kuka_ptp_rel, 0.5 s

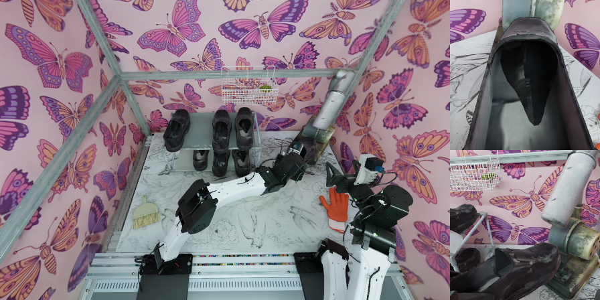R joints -30 25 41 -18 -35 0, 233 -326 351, 99 10 -4, 9 -99 -3, 92. L joints -64 122 106 -11 -22 -17, 333 -221 229, 70 -57 -43, -58 -80 10, 69. Camera -127 65 868, 64 0 -77, -1 -100 -1

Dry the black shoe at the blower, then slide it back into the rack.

R: GRIP(92.4)
L: PTP_REL {A1 -2.99, A2 8.68, A3 -7.21, A4 29.69, A5 -12.86, A6 -38.39}
L: GRIP(27.9)
